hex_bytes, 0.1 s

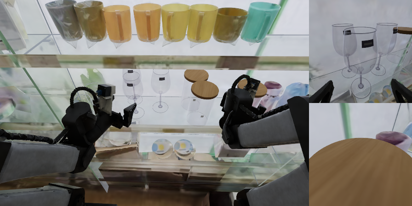R 336 414 437, 64 20 75, 76 0 -65, 93. L -120 394 415, 44 9 89, 89 0 -45, 93. Camera 513, -1 69 72, 100 1 0

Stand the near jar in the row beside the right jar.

7ED80B79284E8097F4000800800800800800800000
